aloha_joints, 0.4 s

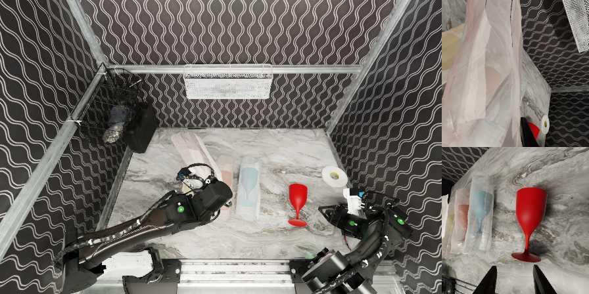R joints -56 52 43 -80 -51 -39, 170 -328 171, 65 41 -64, -7 -81 -59, 41. L joints -64 67 61 -37 -44 -92, 241 81 271, 85 -16 -49, 32 -58 75, 3. Camera -120 56 908, 63 0 -78, 0 -100 0
[-1.125, 1.162, 1.063, -0.643, -0.772, -1.604, 0.03, -0.983, 0.906, 0.752, -1.400, -0.882, -0.683, 0.43]

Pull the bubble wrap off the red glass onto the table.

[-0.987, 1.113, 1.098, -0.828, -0.838, -1.614, 0.00, -0.983, 0.906, 0.752, -1.400, -0.882, -0.683, 0.44]
